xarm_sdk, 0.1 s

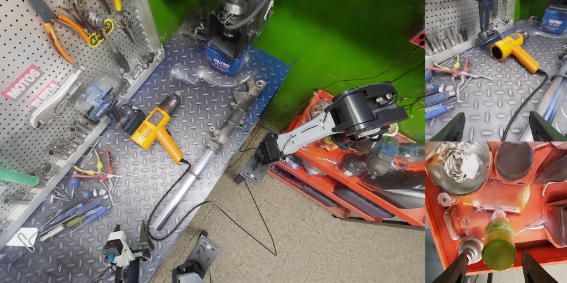R -209 -494 -74, 0 -26 -97, -98 17 -4, 62. L 225 203 140, 63 -69 -35, -74 -67 0, 72. Camera 66 19 804, 15 -23 -96, -83 -56 0
right.set_servo_cartesian([-208.9, -493.7, -74.3, -177.4, -14.9, -100.5])
right.set_gripper_position(569)
left.set_servo_cartesian([225.2, 202.7, 140.0, 179.9, -69.5, -47.5])
left.set_gripper_position(666)

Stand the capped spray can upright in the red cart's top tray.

right.set_servo_cartesian([-218.0, -502.0, -21.2, -179.2, -16.4, -100.1])
right.set_gripper_position(571)
left.set_servo_cartesian([225.2, 202.7, 140.0, 180.1, -69.5, -47.6])
left.set_gripper_position(668)
